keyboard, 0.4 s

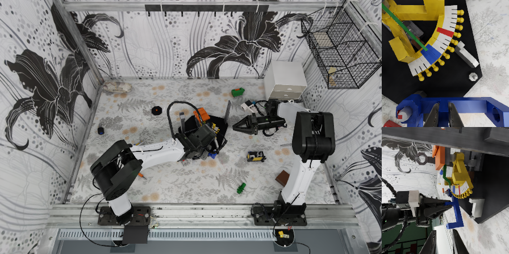R 192 776 465, -96 26 -4, 26 96 13, 21. L 43 831 397, 27 86 43, 86 -1 -51, 10. Camera 903, -1 86 52, 100 1 0

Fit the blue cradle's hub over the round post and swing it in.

R> x1 L> f2 x10
